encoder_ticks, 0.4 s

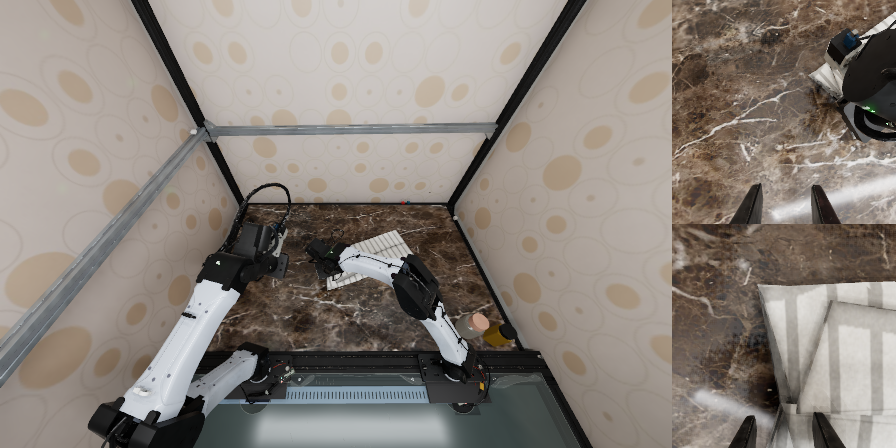R joints 54 134 107 -45 11 31, 334 97 28, 33 13 -93, 36 -93 0, 36. L joints -15 62 67 -61 0 0, 260 234 235, 54 -15 -83, -26 -96 0, 31. Camera -57 63 797, 64 0 -77, -1 -100 0
2664,3568,3262,1533,2177,2399,36,1881,2751,2810,1353,2050,2051,31

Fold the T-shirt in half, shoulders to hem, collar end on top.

2656,3576,3259,1544,2175,2396,37,1881,2751,2810,1353,2050,2051,32
